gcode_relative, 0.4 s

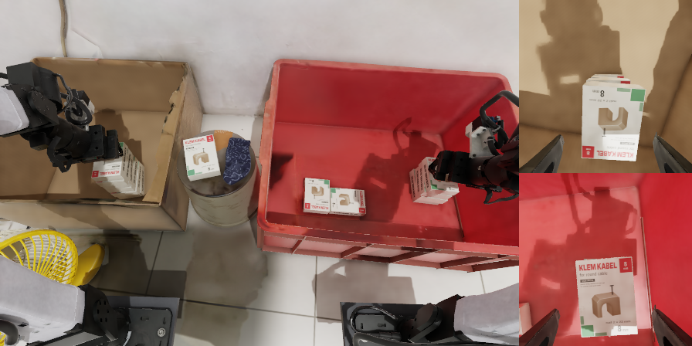R 338 -435 143, 43 -6 -90, -17 -99 -2, 84. L 342 373 178, 25 4 -97, 19 -98 1, 83. Camera 46 6 730, 43 1 -90, 3 -100 0

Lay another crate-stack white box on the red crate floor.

T1 G91 G1 X-0.5 Y0.6 Z-0.3 A0.0 B0.1 C0.0 S83.8
T2 G91 G1 X0.0 Y0.0 Z0.0 A0.0 B0.0 C0.0 S83.8
